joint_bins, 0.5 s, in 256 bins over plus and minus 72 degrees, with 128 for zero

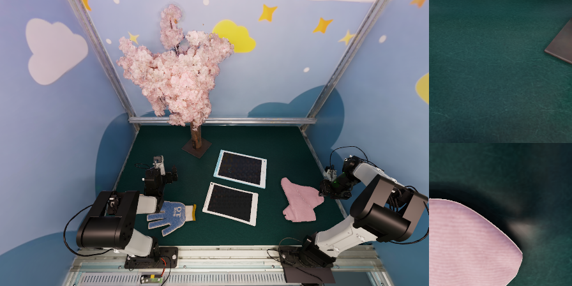R joints -36 100 64 -56 0 -24, 234 -479 55, -2 0 -100, -22 -98 0, 52. L joints -1 91 18 49 -4 -1, 373 316 77, 92 7 -39, 7 -100 -1, 95. Camera -56 70 799, 64 -1 -77, -1 -100 1

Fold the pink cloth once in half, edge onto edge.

127 131 124 136 128 127 137 128 128 128 128 128 128 255
